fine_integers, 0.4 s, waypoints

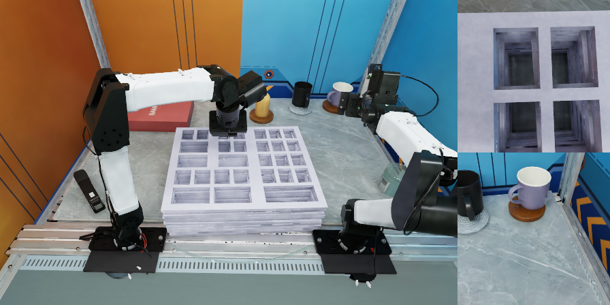R 334 -368 242, 89 -23 -39, -23 -97 4, 93. L 254 37 178, 49 0 -87, 3 -100 2, 3. Camera -385 33 676, 74 0 -67, 1 -100 1
33362,-36824,24236,24747,-2580,16355,9300,25371,3722,17815,30253,523,7972,304

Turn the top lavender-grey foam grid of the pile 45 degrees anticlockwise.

33362,-36824,24236,24747,-2581,16355,9300,20872,-4157,16966,30705,904,7317,196
